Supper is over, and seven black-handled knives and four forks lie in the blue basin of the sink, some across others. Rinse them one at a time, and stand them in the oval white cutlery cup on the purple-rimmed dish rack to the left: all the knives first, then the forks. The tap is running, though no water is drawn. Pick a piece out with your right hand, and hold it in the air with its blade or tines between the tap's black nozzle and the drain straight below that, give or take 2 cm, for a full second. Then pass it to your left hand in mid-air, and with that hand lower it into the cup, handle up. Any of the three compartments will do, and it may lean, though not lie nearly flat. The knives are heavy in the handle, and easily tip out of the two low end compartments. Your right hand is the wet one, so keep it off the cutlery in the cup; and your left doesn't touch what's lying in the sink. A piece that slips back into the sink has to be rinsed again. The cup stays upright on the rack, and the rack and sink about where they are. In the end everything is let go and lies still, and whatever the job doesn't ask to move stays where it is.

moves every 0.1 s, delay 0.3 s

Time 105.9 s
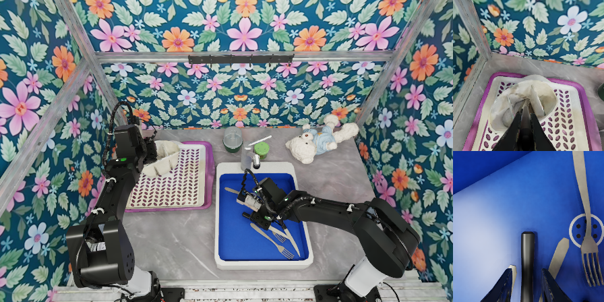C551 R521715340460589523549500587031 L424667392492553584599492514010

R507518496497501497500 L502517503
R507518496497501497500 L501516502
R507518495497501496500 L502514501
R507517495497501496500 L502512500
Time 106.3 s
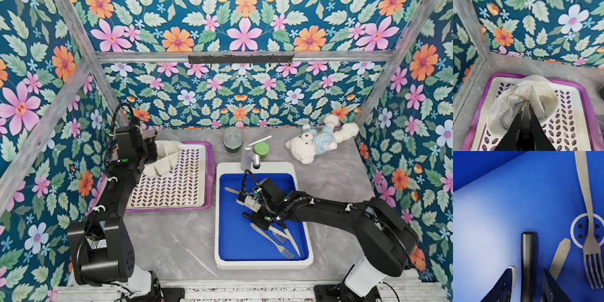C551 R521716340461589522549500587031 L424668393492552585599492514010

R507517495497501496500 L502512500
R507517496497501496500 L501511500
R507515496498501497500 L502512500
R505509498 L502510500
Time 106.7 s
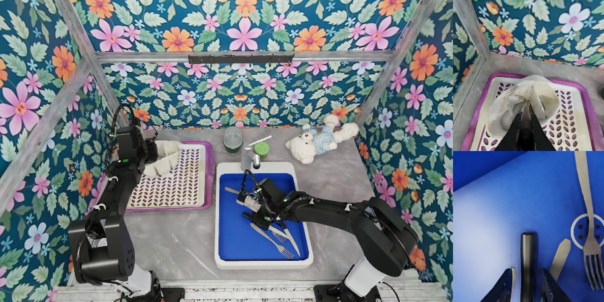C551 R521717340461589522549500587031 L424669394492552585599492514010

R503503500 L501508499
R504503499 L500505499
R504503498 L500505498
R504503498 L500504498
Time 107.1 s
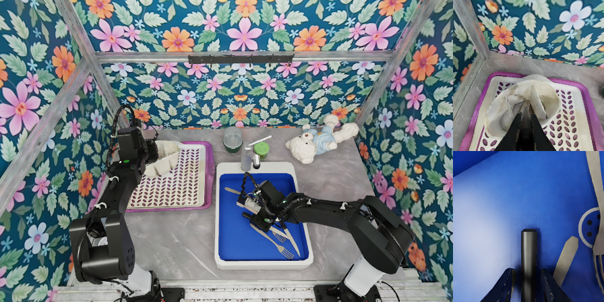C551 R522719339462590521549501587031 L424671394492553585599492514010

R504503498 L500504498
R504503498 L499503498
R504503498 L499503498
R504503498 L499503498
R504503498 L499503498
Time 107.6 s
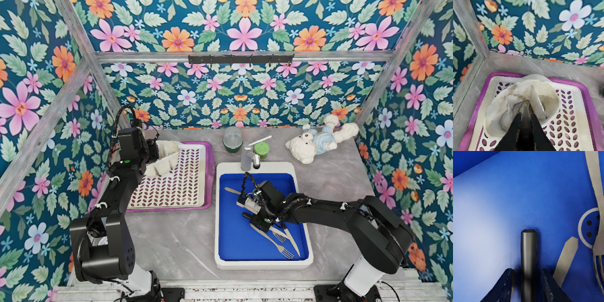C551 R522719339461590521550501587031 L424671394492553585599492514010

R504502498 L499503498
R503502498 L499503498
R503503498 L499503498
R503502498 L499503499
R503502499 L500502499
R502502499
R502502499
R502502499
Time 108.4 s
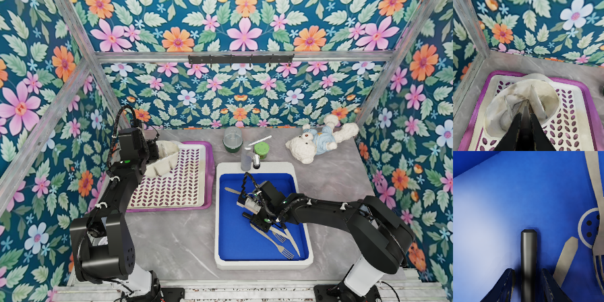C551 R522719339461590522550501587031 L424672394492553584599492515010

R502502499
R502501499
R502502499
R502502499
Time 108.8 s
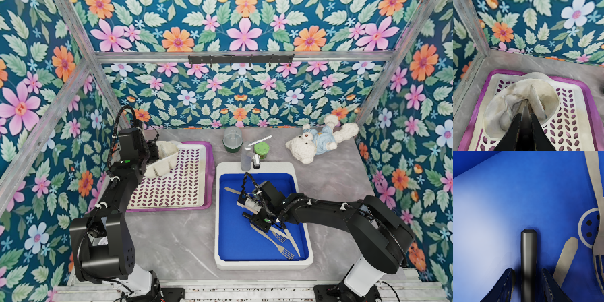C551 R522719339461590522550501587031 L424672394492554584599492515010

R502502499
R502502499
R502501499499500499469 L500499501499501500515
R502502499499500499469 L500499500499501500515
R501501499500500499485 L501498501500501500513
R500501499499499499485 L501492503
R501501499499500499485 L501489504504501500500
L500489504504501500500
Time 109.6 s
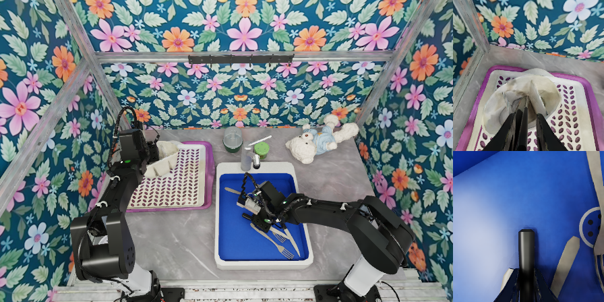C551 R522720339461590521550501587016 L424675393492557581599492515024

L501489504504501500500
L501489504504500501500
L501489504504500500500
L500491503503500500500
L499493502
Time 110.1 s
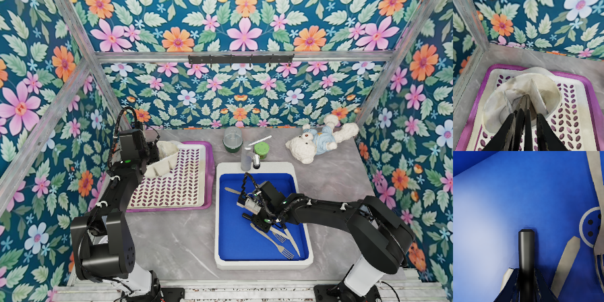C551 R522720339461590521550501587016 L424675393492557582599492515024

L500496501
L501498500
hold
hold
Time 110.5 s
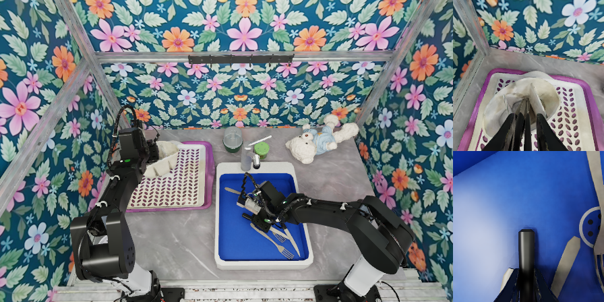C551 R522720339462590521550501587016 L424672394492555583599492515024

R501497500
R500492500
R500480500500499500490
R498467500
R493453503507496505490
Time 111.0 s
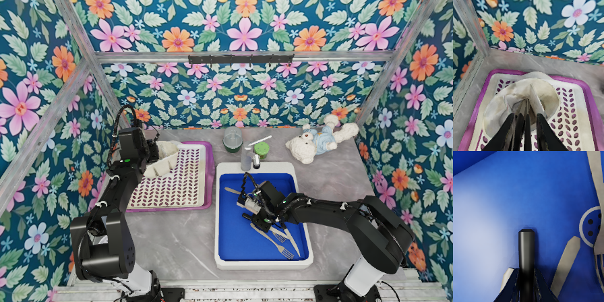C551 R522720339462590521550501587016 L424672394492555583599492515024

R486440508514492511490
R479444514516492515490
R472443520521490520490
R468446521524488522490
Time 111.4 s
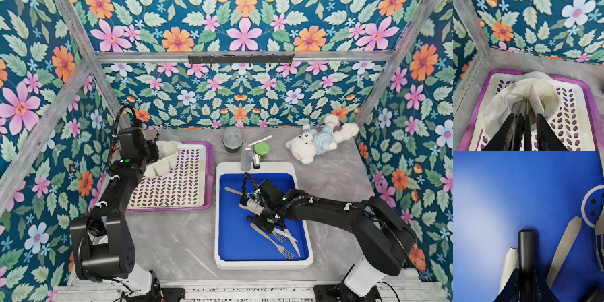C551 R527716335471594516549501587016 L424672394492555583599492515024

R465446522528485525490 L500496497
R463444522531483527490 L500493495
R461443524532482528490 L503486487
R459441525533481529490 L505480481500501499500
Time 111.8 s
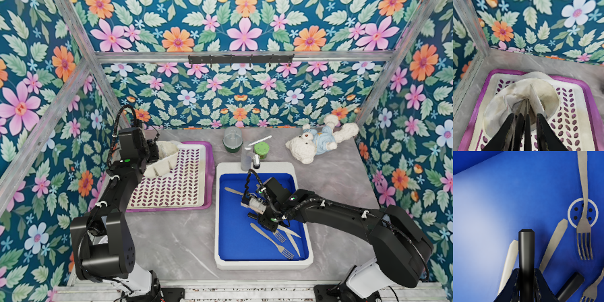C551 R527710336465591522544495590016 L424672394492555583599492515024

R459439525533482530490 L514481472501504498500
R460438524532482530490 L522487467502506496500
R464439523527486527490 L519501474499505496500
R466439521525488525490 L518514479496505496500
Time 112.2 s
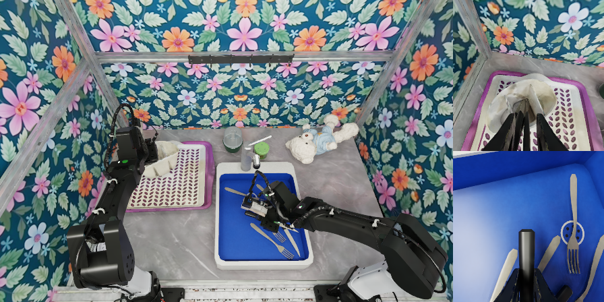C551 R523707337450581531530482594016 L425664390492551586599492514024

R467439520525488525490 L521519479496506495500
R469440519527487525490 L529521471497508493500
R470440518527486525490 L534515467499509493500
R470438518528485526490 L535509468502510492500
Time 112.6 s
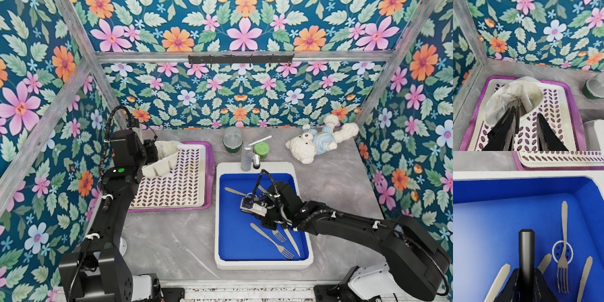C551 R520704340441573535524475594016 L430659383497547588599489509024

R470437518529485526490 L536510470503510492500
R471439517529485526490 L536514470503511492500
R473444514525487522490 L527512481502508494500
R474443514525487522490 L526510482503508494521
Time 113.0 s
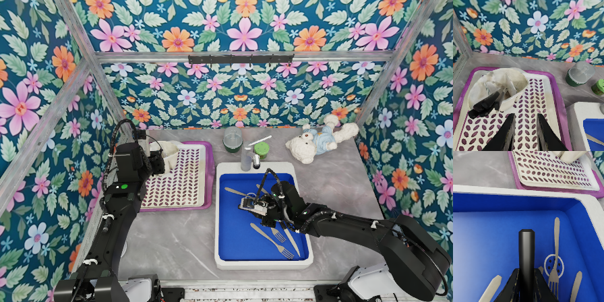C551 R517702342432563537519467592016 L439660373508545589599483500024

R475441514526487523490 L529511482503508493521
R476441514528486524490 L536515475503510492511
R479444511525488521490 L527512482502507494500
R479442509526487521490 L527510484503507494500
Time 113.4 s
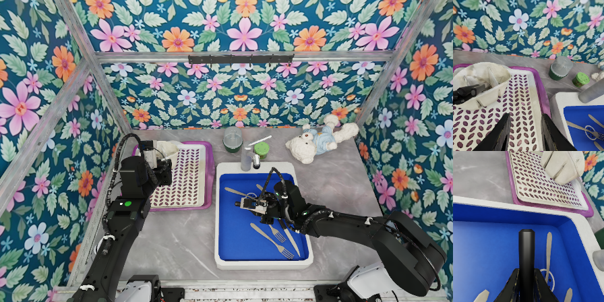C551 R514699344424553537515459590016 L448661365519540590597478490039

R479440510528486522490 L529512484504507493500
R479441511529486523490 L536517478504509493500
R483444508526488520490 L525514484503506494500
R483442505526488520490 L524512487504505494500
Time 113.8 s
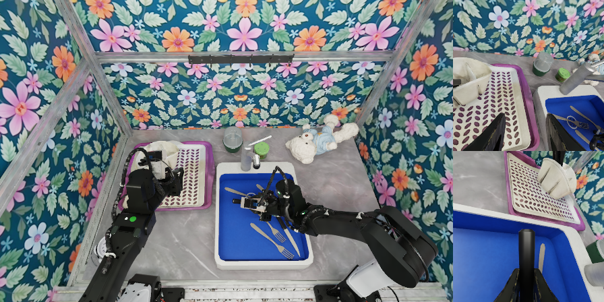C551 R511697347417542536512451586016 L460663357532533589593472477045

R484439504526488520490 L526513488505504494500
R485442505526488520490 L534518483505507493500
R487445504524490518490 L523513489503504495500
R488444503523491517490 L520510492505502494500
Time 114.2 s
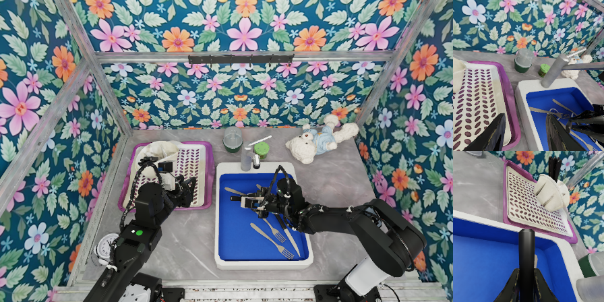C551 R509696349412534534511445583016 L469666351542527587589468468045

R488443502522491517490 L525510491506503493500
R489445503521492516490 L531516487506506493500
R491448503520493515490 L534517489505506493500
R491448503519494514490 L534513493506505492500
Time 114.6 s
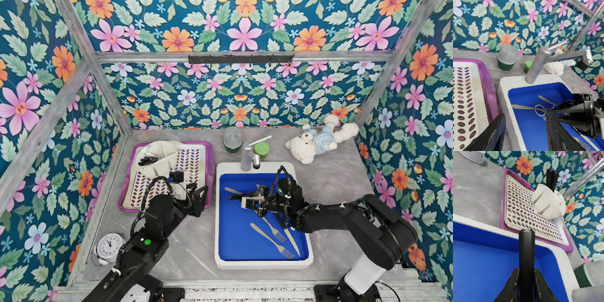C551 R508695350409528532510440580016 L479669346551521584584464458045

R491447502519494514490 L529511495506503493500
R492448502518494513490 L523505505506501493500
R493451503517495512490 L517500512506499494500
R495456503515497511490 L516495515506498494500
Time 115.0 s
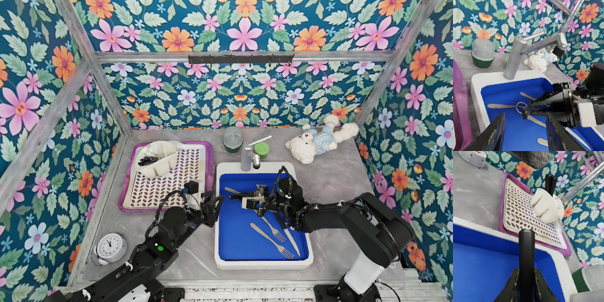C551 R507694350408525530509439579016 L492675341561515578576462448045

R496464502513498509490 L513494511505499495500
R498473501510499507490 L511490512505499496500
R499482502507500505490 L507491512503498497500
R500490502504501503490 L506497512502498498500
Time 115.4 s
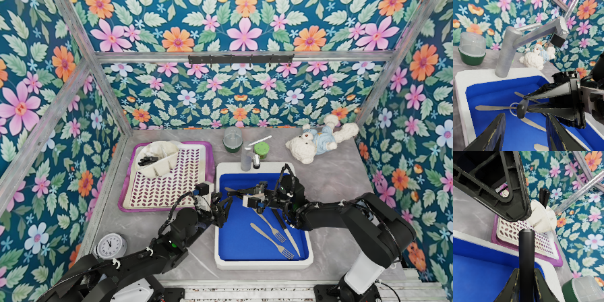C551 R506687350405517528510433574016 L498679344563513577574461446045

R500495502 L505501511
L504505510
L503504508
R501502501 L503503508
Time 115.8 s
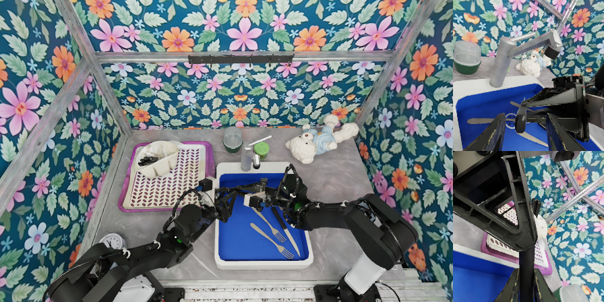C551 R505681350404510528513429569016 L502676347563507577573461444045

R500502501 L503505509
R500502501 L502506508
R500502500 L501506505
R500502500 L499505503
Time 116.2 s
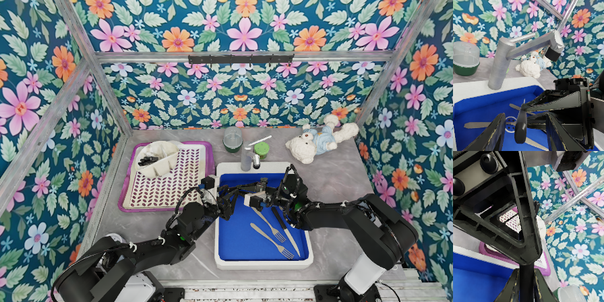C551 R505681350404509528513428569016 L503676348563507577573461444045

R500502499 L499505503
R500502499 L499505503
R500502499 L499506503
R500502499 L498505503
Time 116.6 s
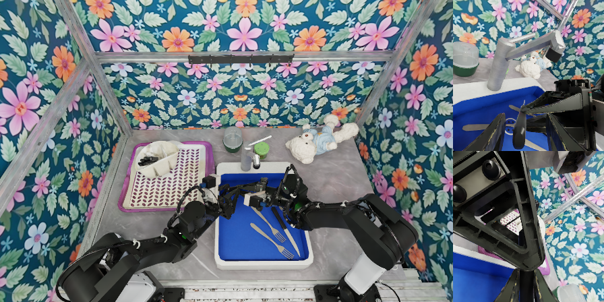C551 R505681351405509529514428568016 L504676349563507577573461444045

R500502499 L498504502
L498501502
R501502500 L498501501
L499502501
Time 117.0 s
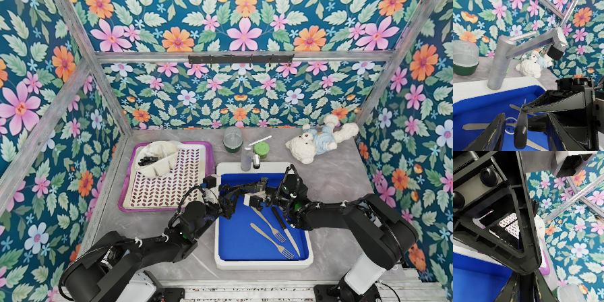C551 R505681351405509529514428568016 L504677350563507577573460444045

hold
R500502499
R500502499
hold
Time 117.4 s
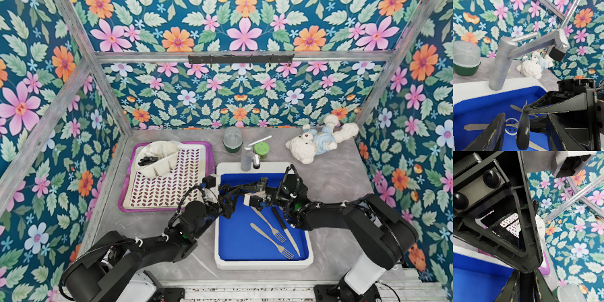C551 R505681351405509529514428568016 L503677350562507578573460445045

hold
L500500500500500500460
L499500500500500500460
L500500500500500500476
L500500499500501500490
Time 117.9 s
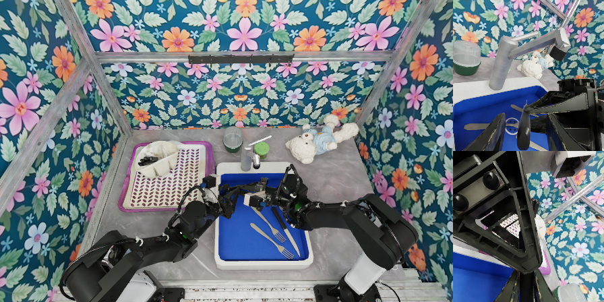C551 R505681351405509529514429569016 L503677350562507578574460445035

L500500499500501500490
L500500499500501500490
hold
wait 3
R500501500500500500519
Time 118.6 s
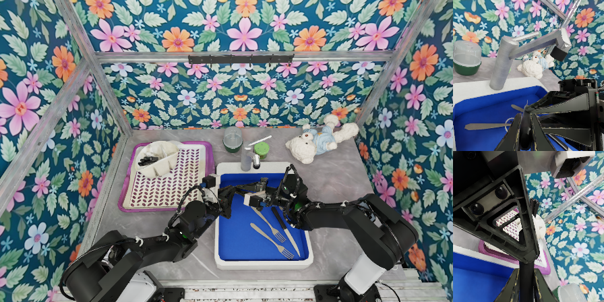C551 R505681351405509529514429569016 L503677350562507578574460445010

R500501500500500500519
R500501500500500500516
hold
hold
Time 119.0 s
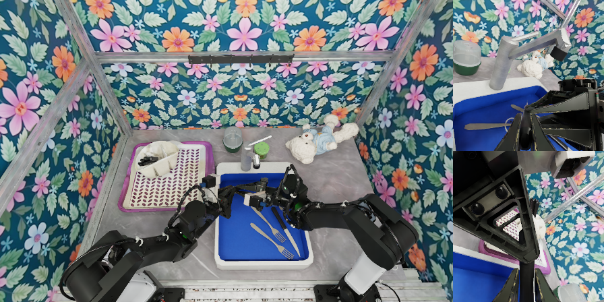C551 R505681351405510529514429569025 L503677350562507578574460445010

hold
R506499499
R512498497
R525499492498502499500 L496496497
R535498488495504499500 L492493496
R527498489496503499500 L492494497
R521504490491506497500 L483490498498499502490
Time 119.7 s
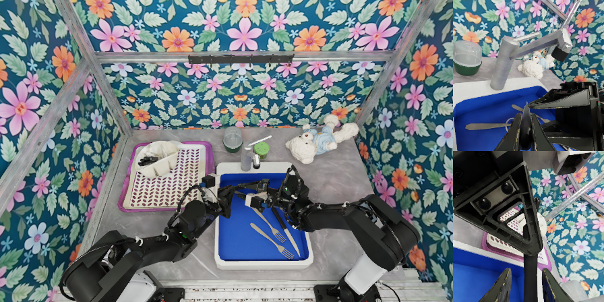C551 R508682350405511530514429569033 L503677350562507578574460445010

R517512492486509496500 L475489497497498504490
R515515493485509495500 L476489497496498504490
R514515496485510495500 L476488500495497505490
R513517498485511495500 L476494504492496508490
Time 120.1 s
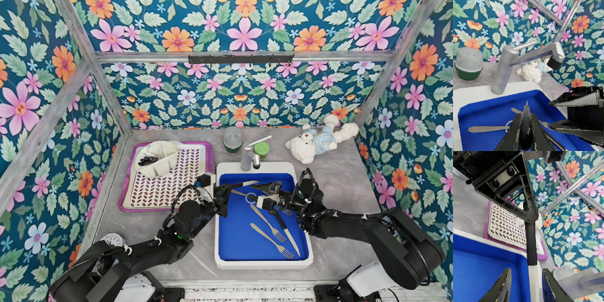C551 R517680347407512535518431570033 L499672349561504579573460445010

R514520497484512495500 L472487508492494509490
R509517496487509496500 L480487506495496508490
R508516496487509496500 L480487507494495509490
R509516496486510495500 L478490509492494510490
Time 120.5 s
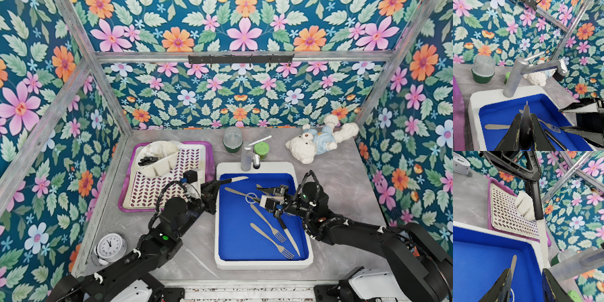C551 R521682346412519543524439576033 L489665349557506582577460450010

R510516495485511495500 L471483511493492510490
R508514496488509496500 L478484507495494508490
R508516497487509495500 L478484507495494508490
R509518496486510495500 L477486508493493509490
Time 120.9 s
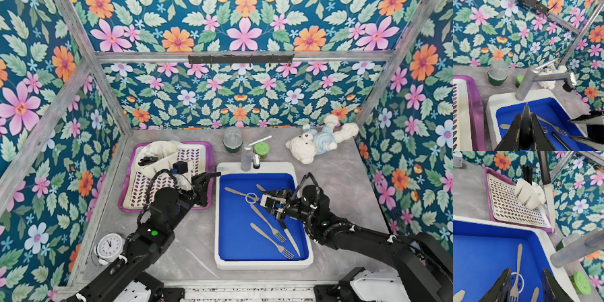C551 R524684345417527549530447579033 L482658352550512586582462457010

R510516495485511495500 L470479512493491510490
R508511496489509496500 L478483509495494508490
R508511497489509496500 L478487510494493508490
R508510498488510496500 L476491511492493509490
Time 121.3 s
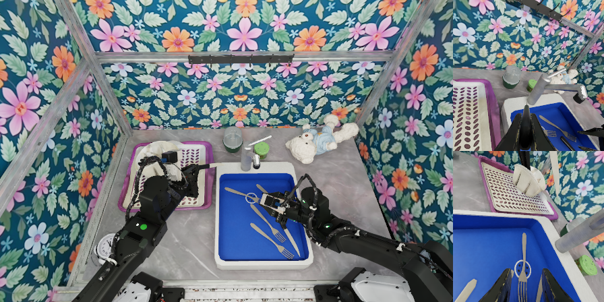C551 R527687344423535553535454582033 L473650355542517589587465466010

R509509497487511496500 L470483514492490510490
R506504499490509497500 L476484510495493508490
R506502500491510497500 L475486510495493508490
R506502500490510497500 L471490512494491509490
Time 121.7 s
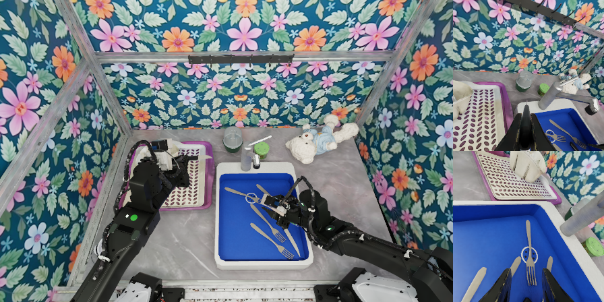C551 R530692342431546556542463583033 L464642360531523592593470477010

R507503498488511497500 L465485517493489510490
R505500500491509498500 L475487512495492508490
R505501499491509498500 L472490513495492508490
R506502498490510497500 L468495515494491508490
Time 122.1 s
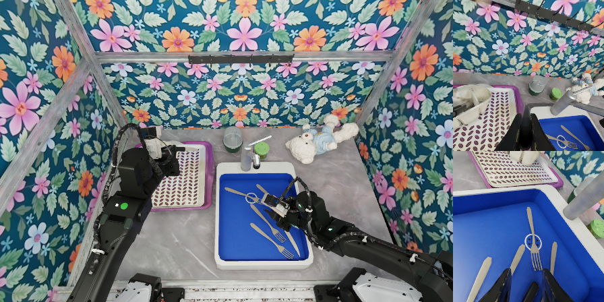C551 R533694341439555557549470582033 L456636363521528594596475486010

R507502497489511497500 L460494520493489509490
R505499499492509498500 L471495515495492508490
R506500499491509498500 L472501515496493508490
R507502498490510497500 L470507518496493508490
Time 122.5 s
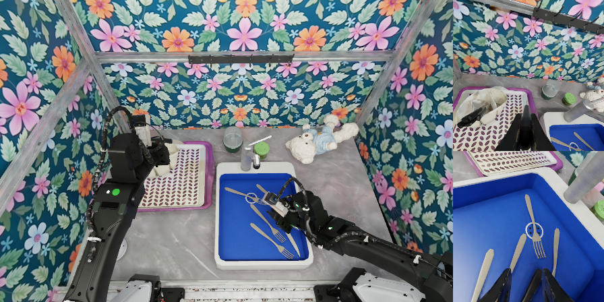C551 R535697340446562557556477579033 L446632369510532594598480496010

R507502497489511497500 L462510524495491508490
R504501498491508498500 L472506519497493506490
R507506496488511496500 L474507519498494506490
R509508495486513495500 L474507520500495506490
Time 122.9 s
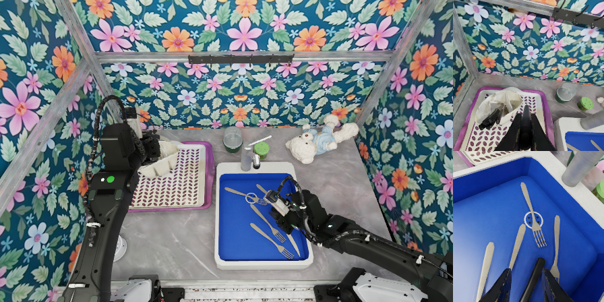C551 R537698339452568556562482576033 L438633373503536593599484503010

R507507496488511496500 L475505519501495506490
R510508495486513495500 L480503518501496505490
R513510494484515494500 L486500514502497504490
R514511493481517494500 L489497510502498504490
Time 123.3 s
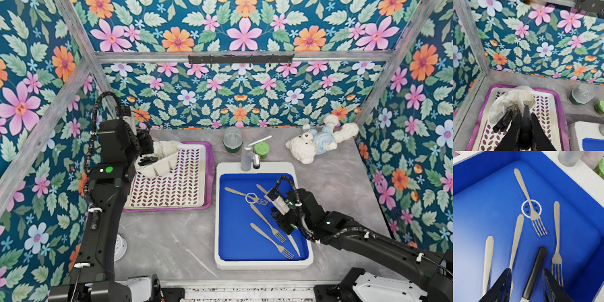C551 R540700338461576552571488570033 L429639379494541591599489511010

R515512492480518493500 L491496508502498503490
R513510493485514495500 L493496506501498503490
R513509492486513495500 L494496506501499503490
R513508492487512495500 L494496506501499503490
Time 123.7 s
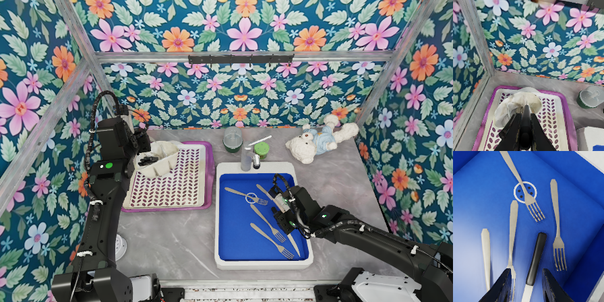C551 R542703337470584546579494561033 L427640381493540591599490512010

R512507495487512495500 L494496506501499503490
R509505497490509496500 L495495505
R508504496490508496500 L497494503
R508504496490508496500 L499494501
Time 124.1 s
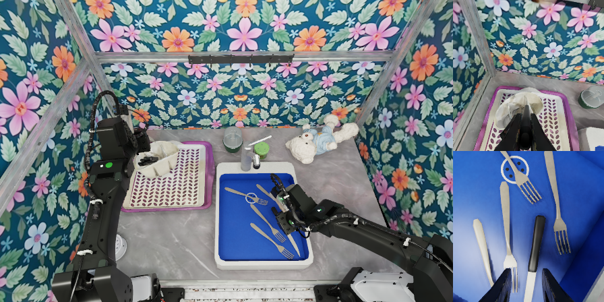C551 R546706335479591537586499552033 L427640381492541591599491512010

R508504496489509496500 L499497500
R506503496492506497500
R505502496493505498500
R504502496493504498500
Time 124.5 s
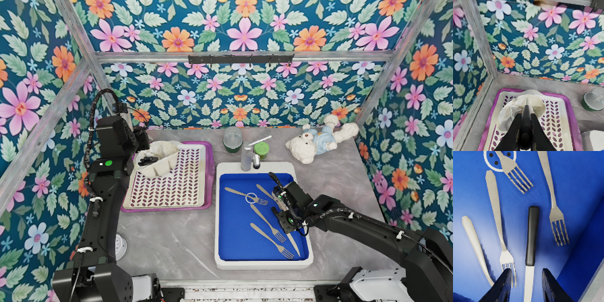C551 R548708334486594530590500543033 L426639382491539592599493513010

R503501497494503498500
R501500498495502499500
R500499498497501499500
hold
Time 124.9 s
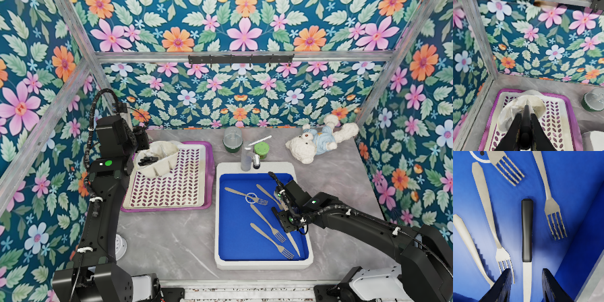C551 R550709333489596527592500539033 L425639382491539592599493513010

hold
hold
hold
hold
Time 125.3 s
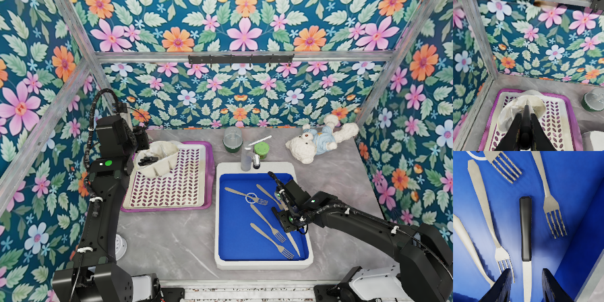C551 R550709333490596526593500537033 L425639382491539592599493513010

hold
hold
hold
hold
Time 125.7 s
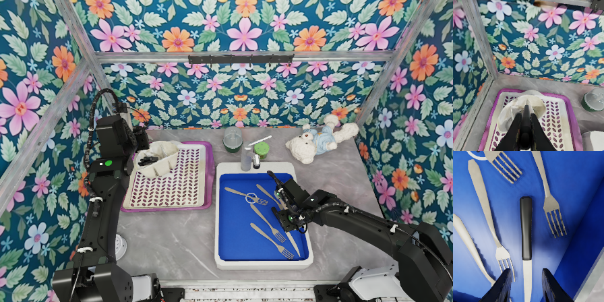C551 R550708333490597524593500537033 L425639382491539592599493513010

hold
R500502501 L500506502499500499490
R500505501 L500512503497500499490
R499509502500499500500 L499526508494500499490
R499514503 L498540513490500498490
R500513502 L499539512490500498490
